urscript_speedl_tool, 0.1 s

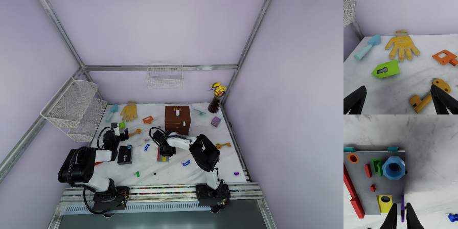R -24 871 337, 0 100 0, 100 0 2, 12. L -382 803 497, -7 35 94, 100 4 6, 96. Camera 904, 0 78 63, 100 0 0

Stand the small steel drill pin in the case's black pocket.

speedl(in_tool([-0.004, 0.002, -0.015, 0.00, 0.00, 0.00]), a=5) # right
rq_move(223) # right
speedl(in_tool([0.000, 0.000, 0.000, 0.00, 0.00, 0.00]), a=5) # left
rq_move(0) # left
